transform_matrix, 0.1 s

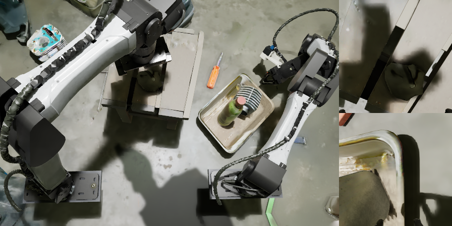R 398 -436 85, -5 52 -86, 50 -73 -47, 29. L 300 33 429, 19 7 -98, 31 -95 -1, 86. Camera -13 -9 1036, 28 -4 -96, -2 -100 4
right matrix: 0.862 0.504 -0.054 0.398 0.456 -0.726 0.515 -0.436 0.220 -0.469 -0.855 0.085; gripper: 0.029
left matrix: 0.933 0.308 0.188 0.300 0.300 -0.952 0.067 0.033 0.200 -0.006 -0.980 0.429; gripper: 0.086

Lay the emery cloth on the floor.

right matrix: 0.860 0.508 -0.047 0.400 0.458 -0.729 0.509 -0.438 0.225 -0.460 -0.859 0.087; gripper: 0.028
left matrix: 0.919 0.334 0.209 0.296 0.324 -0.942 0.084 0.026 0.225 -0.010 -0.974 0.434
